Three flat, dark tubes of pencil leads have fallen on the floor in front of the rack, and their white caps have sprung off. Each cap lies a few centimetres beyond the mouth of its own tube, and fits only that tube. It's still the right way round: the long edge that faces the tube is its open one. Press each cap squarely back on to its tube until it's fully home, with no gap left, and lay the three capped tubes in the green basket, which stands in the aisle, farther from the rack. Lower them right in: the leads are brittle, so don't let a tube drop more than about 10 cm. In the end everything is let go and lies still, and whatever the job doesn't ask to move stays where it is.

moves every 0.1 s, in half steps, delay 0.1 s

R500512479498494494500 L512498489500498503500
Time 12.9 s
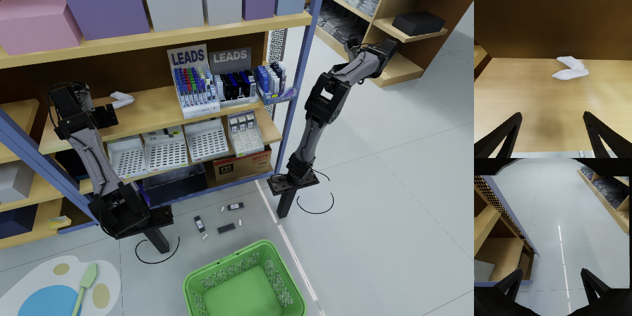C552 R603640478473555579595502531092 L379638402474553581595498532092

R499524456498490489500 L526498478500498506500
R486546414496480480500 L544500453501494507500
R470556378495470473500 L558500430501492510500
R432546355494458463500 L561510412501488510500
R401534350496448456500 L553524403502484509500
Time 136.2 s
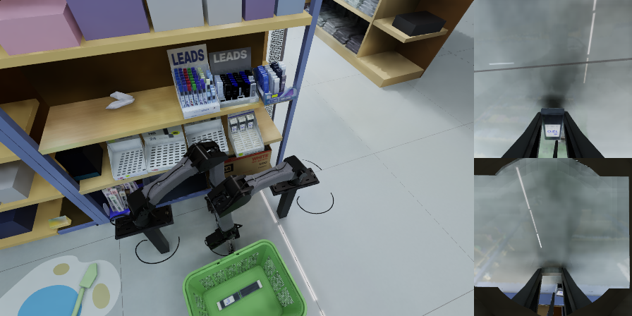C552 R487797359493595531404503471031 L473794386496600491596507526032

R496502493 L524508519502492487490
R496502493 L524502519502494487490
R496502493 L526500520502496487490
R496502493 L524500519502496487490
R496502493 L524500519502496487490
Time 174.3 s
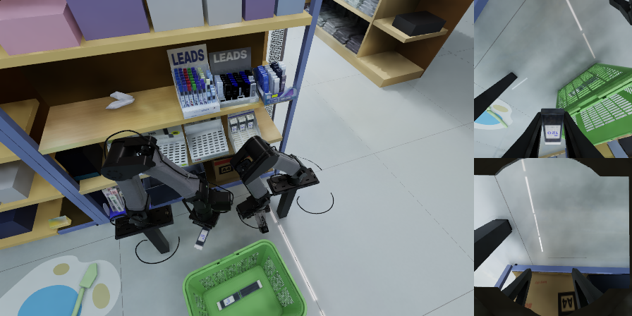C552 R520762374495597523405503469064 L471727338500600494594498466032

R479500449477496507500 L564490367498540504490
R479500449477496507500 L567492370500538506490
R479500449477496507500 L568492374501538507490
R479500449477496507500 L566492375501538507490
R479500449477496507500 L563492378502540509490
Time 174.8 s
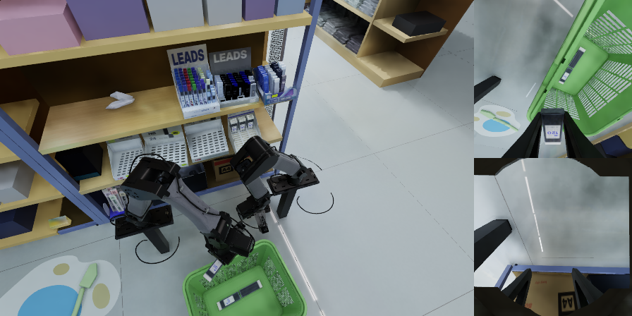C552 R520762374495597523405503469064 L489728309499600494579497438032

R480500453478496506500 L559492379502542509490
R485500465483498505500 L551514389504548510490
R490500477489498502500 L544536398505552512490
R494502484491498502500 L520582435506546513490
R495500486493498501500 L499616466506538513490
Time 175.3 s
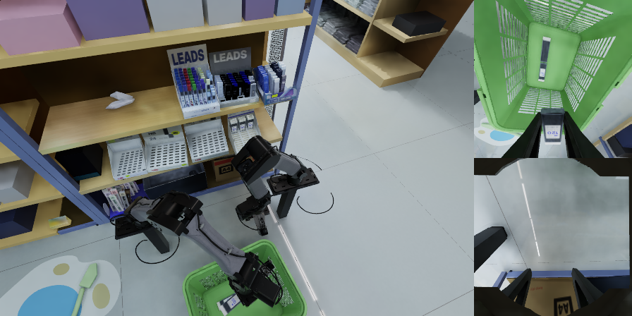C552 R518762369492598516405498468064 L508733282499600494559495419032

R495500488493498501500 L482638497506530513490
R496500490 L492646499501526504490
R498500491 L508642491495518497490
R498500491 L520640483493514492490
R498500491 L527628479491508489490
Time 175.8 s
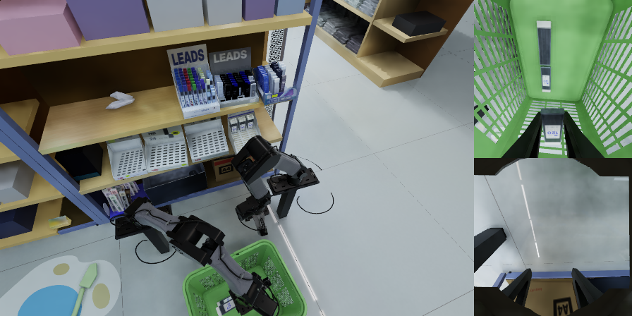C552 R518762369492599515405497468064 L503765282488599500547506412032

R499500493 L525620480494506490490
R499500493 L521598484494506490490
R498500491 L521582484495506491490
R499500493 L519558486495506494490
R499500493 L519542486495504494490
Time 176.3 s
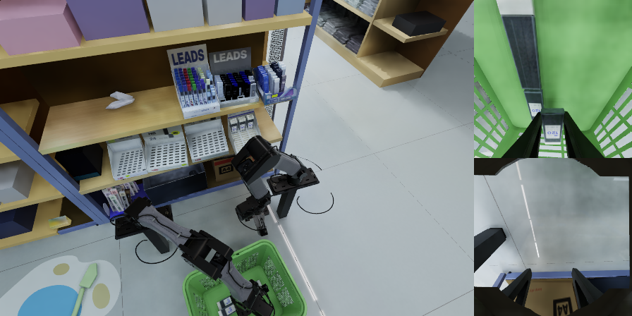C552 R518762368492599515405497468064 L504789282490599498546503411032

R499500493 L514524488496504495490
R499500493 L511514491497504497490
R499500493 L510504494
R499500493 L509500495
R499500496 L506496495
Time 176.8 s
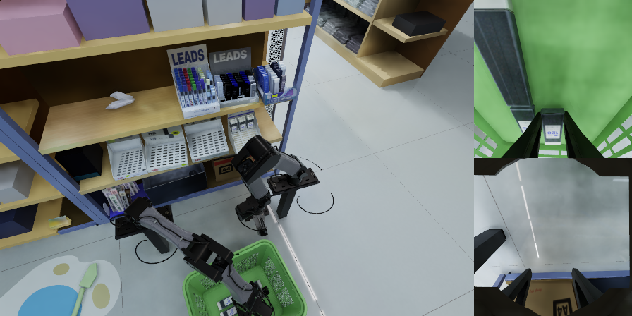C552 R518762368492599514405497468064 L505795281491600497545502411032

L506496495
L506496495
L505496496
L503496497
L503496497
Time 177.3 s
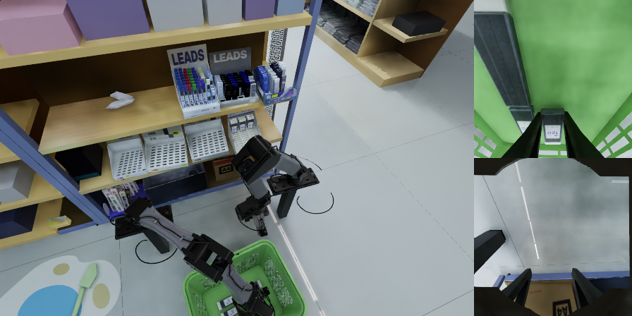C552 R518762367492599513405496467064 L505795280492600497545501411032

L503496497
L503496497
L502496499
L503496497
L503496497
L503496497
L503496497
L502496499
hold
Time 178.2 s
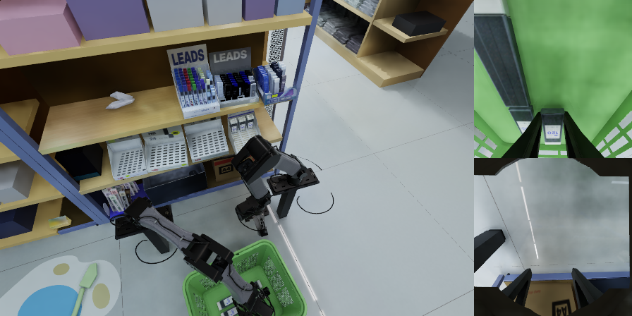C552 R518762367492599513406496467064 L506795280492600497545501410032

hold
hold
L500498500500500500514
L500498500500500500512
L500498500500500500511
hold
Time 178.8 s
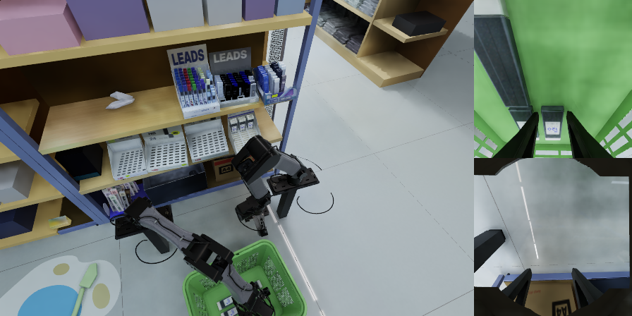C552 R518762367492599513406496467064 L506795280492600497544501410043

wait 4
L512462492497500497500
L524426485496500493500
L518392487498500494500
L522364486496500493500
L521348487498500494500
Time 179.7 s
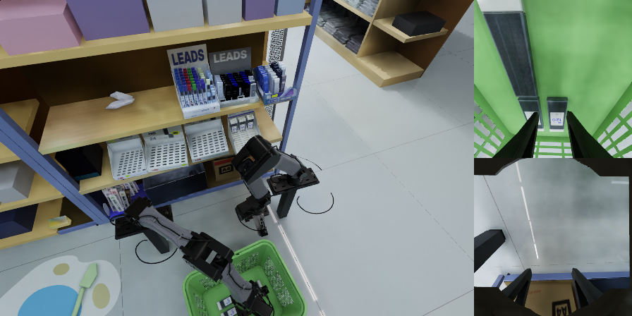C552 R518762367492599513406496467064 L504789281491600498544502410043

L506350495
L493350501
L486348505502500506500
L490350504502500506500
L491354502
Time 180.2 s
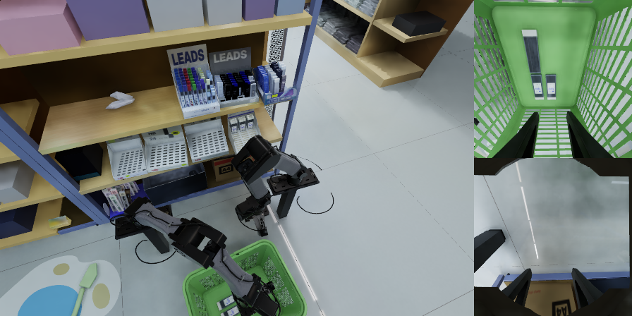C552 R518762367492599513406496467064 L508763279494600496544499410043

L486374505502500506500
L480392507504500507500
L477414510504500507500
L480426507504500507500
L486438505
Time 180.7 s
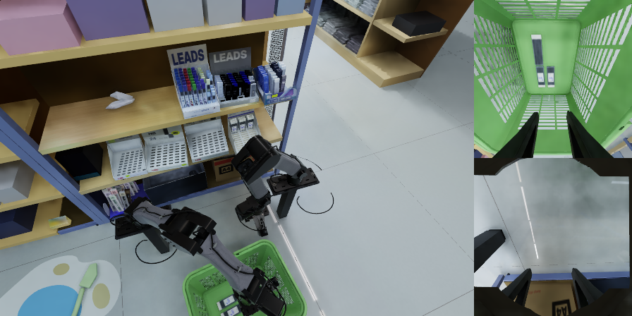C552 R518762367492599513406496467064 L508745279494600497544500410043

L490444501
L496452498
L500454494
L503456492
L505456493
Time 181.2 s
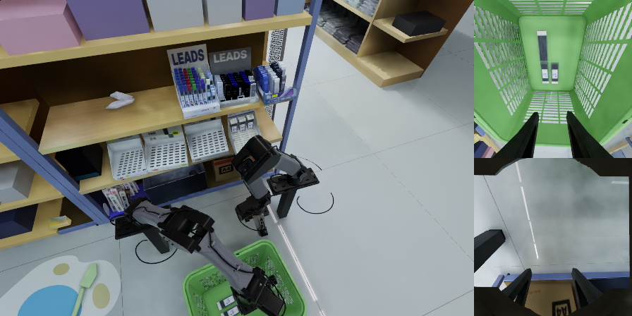C552 R518762367492599513406496467064 L506742281490600499544503410043

L506456492
L506456492
L506456492
L508456491496502495500
L508456491496502495500
L506456492496500495500
L506456492496500495500
L508456491496500495500
L506458492
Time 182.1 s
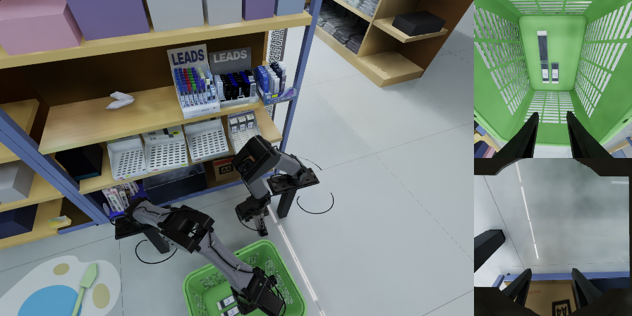C552 R518762367492599513406496467064 L505742281490600499544503410043

L506458492
L506458492
L506458492
L506458492
L506458492
L506464492
L503476495
L499492496
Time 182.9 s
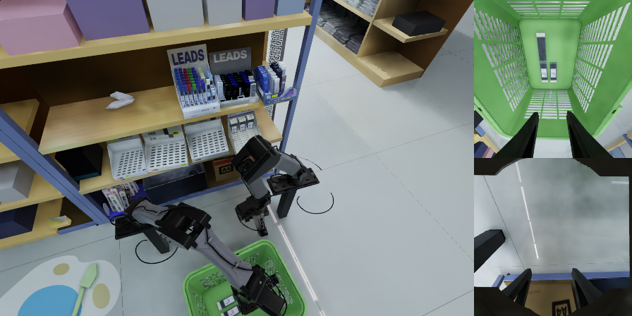C552 R518762367492599513406496467064 L506737280492600497544501410043

hold
L497502497
hold
hold
hold
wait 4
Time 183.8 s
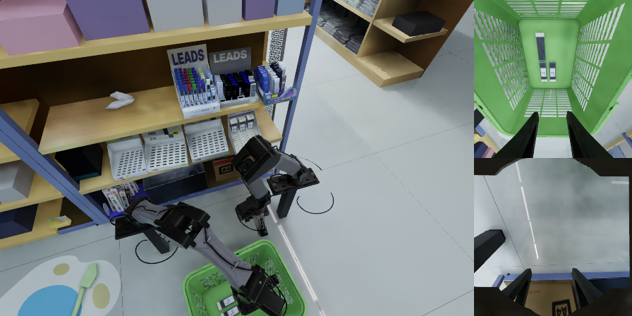C552 R518762367492599513406496467064 L506736280492600497544501410043

hold
hold
hold
hold
hold
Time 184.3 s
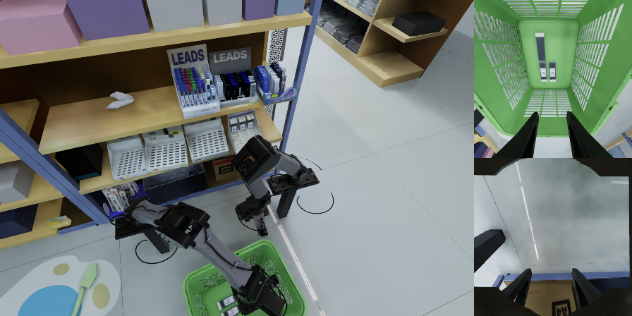C552 R518762367492599513406496467064 L506736280492600497544501410043

done
